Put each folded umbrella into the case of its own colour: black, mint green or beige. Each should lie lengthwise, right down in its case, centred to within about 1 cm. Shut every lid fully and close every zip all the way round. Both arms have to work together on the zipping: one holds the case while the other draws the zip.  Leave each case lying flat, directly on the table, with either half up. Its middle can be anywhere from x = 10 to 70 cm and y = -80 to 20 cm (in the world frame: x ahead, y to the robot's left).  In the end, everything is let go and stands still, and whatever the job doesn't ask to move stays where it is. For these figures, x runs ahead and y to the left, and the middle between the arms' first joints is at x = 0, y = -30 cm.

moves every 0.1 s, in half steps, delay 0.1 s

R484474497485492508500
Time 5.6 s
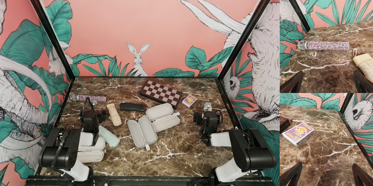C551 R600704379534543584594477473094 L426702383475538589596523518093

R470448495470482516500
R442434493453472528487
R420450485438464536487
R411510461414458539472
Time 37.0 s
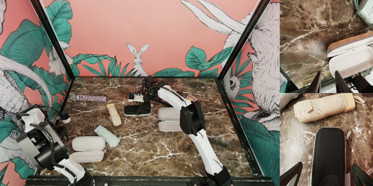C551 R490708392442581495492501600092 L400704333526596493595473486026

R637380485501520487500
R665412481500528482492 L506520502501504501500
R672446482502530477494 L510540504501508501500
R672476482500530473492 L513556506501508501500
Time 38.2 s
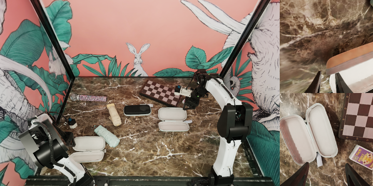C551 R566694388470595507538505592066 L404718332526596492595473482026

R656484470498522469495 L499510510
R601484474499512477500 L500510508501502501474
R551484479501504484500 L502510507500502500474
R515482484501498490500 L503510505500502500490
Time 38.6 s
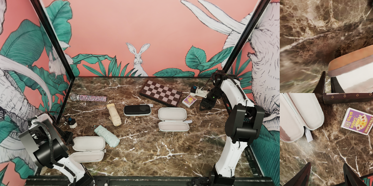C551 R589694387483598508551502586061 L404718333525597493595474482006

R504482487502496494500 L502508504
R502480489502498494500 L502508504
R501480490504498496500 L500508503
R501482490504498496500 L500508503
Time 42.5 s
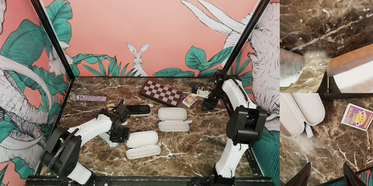C551 R590692385486599509549499587061 L478714335525596492596474494002

L508528524513494498498
L504516522511496499498
L501506520510496501498
L497504516507498504498
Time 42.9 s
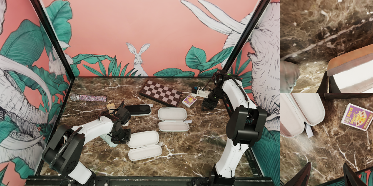C551 R590692385486599509549499587061 L480718336528596493596472496002

L494502513507498504498
L492502512506498505522
L491502513506498505522
L492500512504498504516
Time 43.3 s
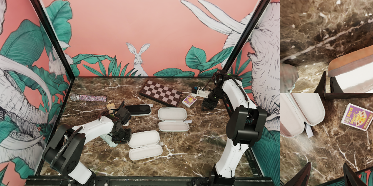C551 R590692385486599509549499587061 L480719337528596494596472496015

L495496509
L498496506
L499494504
L500494503
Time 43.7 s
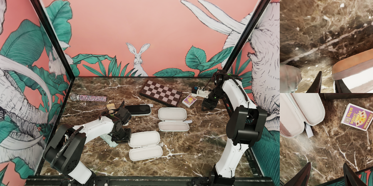C551 R590692385486599509549499587061 L479719338526596496596474496023

L501494501
L503494503
L503494503
L503494503
L502494504
L502496504
L502496504
L502496504
L502496504
L502496504
L500496503
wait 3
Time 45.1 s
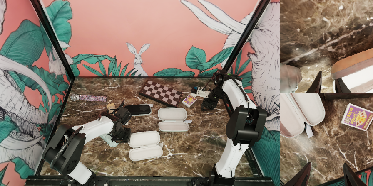C551 R590692385486599509549499587061 L480719338526596497596474496023

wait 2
L494476500
L487452499
L477430501506482508500
L470424495508464518500
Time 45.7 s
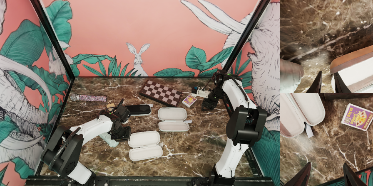C551 R590692385486599509549499587060 L479716339527596498596473496023

L456434490512442529500
L444444490511426536500
L430466494512416540517
L422482500515410543517
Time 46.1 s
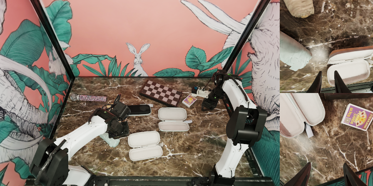C551 R590692385486599509549499587060 L475701341517598513596480518027

L412498505518406546525
L407500508521406546517
L407500511522410544522
L411502512522416541513
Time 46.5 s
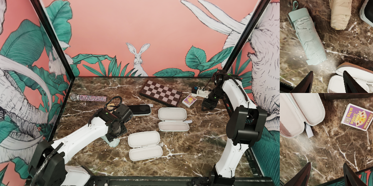C551 R590692385486599509549499587060 L464699342492597524582493557058

L437504505515442532507
L457504500508466524500
L473502497504484517500
L481502497501492514500
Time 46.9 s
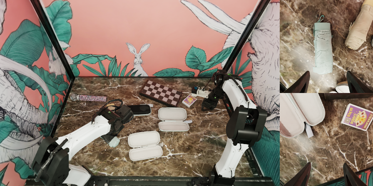C551 R590692385486599509549499587060 L457699343474593526564496577068

L486504495499496513500
L487506494498498511500
L490506494496500510500
L494504495496500507500
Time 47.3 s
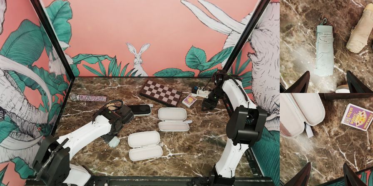C551 R590692385486599509549499587060 L455699343471592526561497579068

L496504496
hold
hold
hold
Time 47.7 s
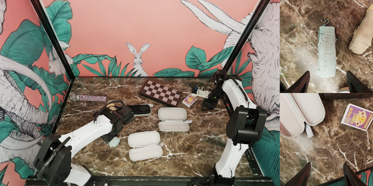C551 R590692385486599509549499587060 L454699343468591525561500579068

hold
L496526504504502504500
L489552509507502507500
L480578514509502511500
L479588521511500512500
L481576531512502505500
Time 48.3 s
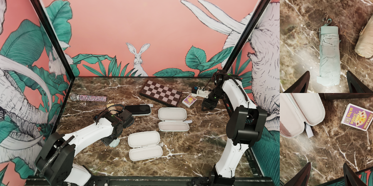C551 R590692385486599509549499587060 L452707342464590526561502579068

L484562536511502499500
L481552537510502498500
L482550535507502498500
L489538525506504500500
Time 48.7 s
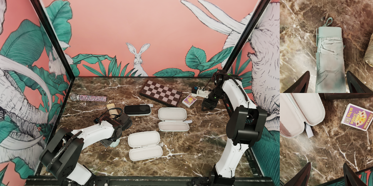C551 R590692385486599509549499587060 L449717345462588528561501579068

L494522516
L498510511
L495508506
L493508502
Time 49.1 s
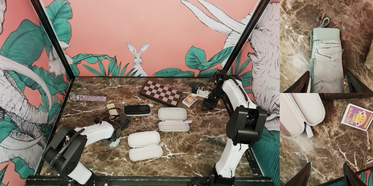C551 R590692385486599509549499587060 L449720348463588530562499579068

L491508498
L493506499
L496504502
L499500501
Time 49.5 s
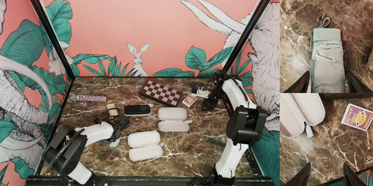C551 R590692385486599509549499587060 L448720348463588531562499578068

hold
hold
hold
L499500499499498499463
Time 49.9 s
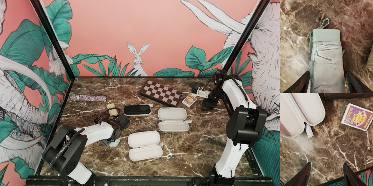C551 R590692385486599509549499587060 L448720348463587531563499578068

L499500499500498500463
L499472499500500500479
L500442497500500500482
L500406497500500500483
